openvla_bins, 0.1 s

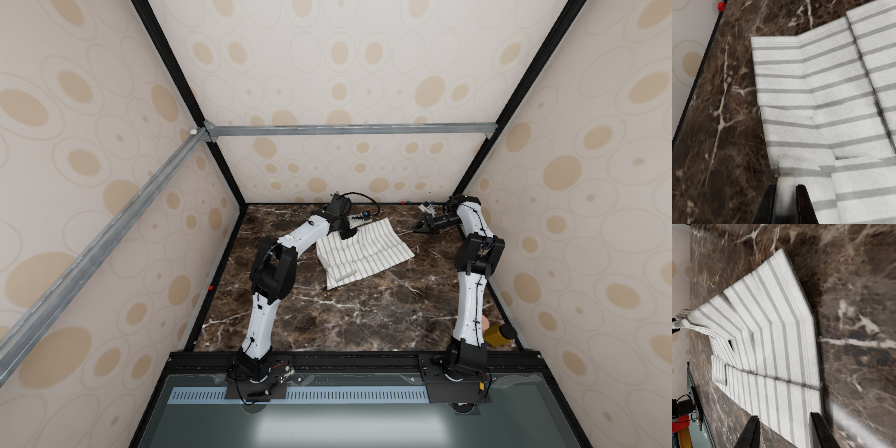R 357 25 905, -79 30 53, 61 34 72, 31. L 84 20 864, 57 17 80, 25 90 -36, 12. Camera 797, 0 -64 -77

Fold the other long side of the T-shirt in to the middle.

128 128 128 128 128 128 85 134 130 115 140 129 128 0
